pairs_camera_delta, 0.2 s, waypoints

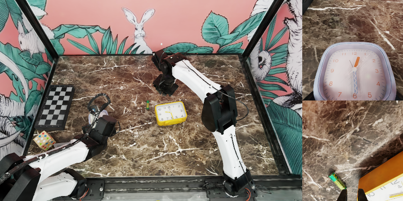R 54 -34 901, -13 44 89, 79 59 -17, 13. L -237 110 850, -25 -26 93, 96 -22 20, 86. Camera 836, 0 -52 -85

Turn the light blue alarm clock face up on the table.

R: position x=+0 y=+0 z=+0 rotation rx=-0.1 ry=+0.1 rz=+0.0 | L: position x=-9 y=-23 z=-1 rotation rx=+12.2 ry=-7.6 rz=-12.2 grip=-17
